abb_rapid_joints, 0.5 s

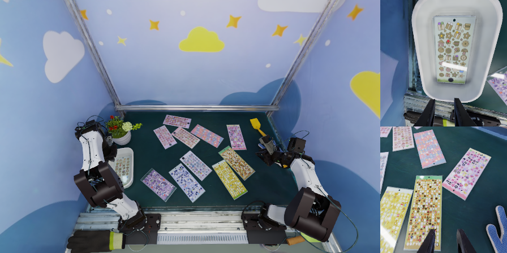R joints -26 73 49 -38 -41 -50, 304 -322 151, 61 44 -66, 58 -82 -1, 28. L joints 30 96 87 -80 -6 19, 251 468 162, -2 9 -100, 19 -98 -9, 25. Camera -123 65 893, 64 -1 -77, 0 -100 1
T_ROB_R: MoveAbsJ [-25.9,73.2,48.5,-38.0,-41.2,-50.3], vmax, fine, tool0;
T_ROB_R: g_MoveTo 28.1;
T_ROB_L: MoveAbsJ [30.2,95.9,87.1,-80.5,-5.6,19.2], vmax, fine, tool0;
T_ROB_L: g_MoveTo 25.0;

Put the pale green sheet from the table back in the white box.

Stop;
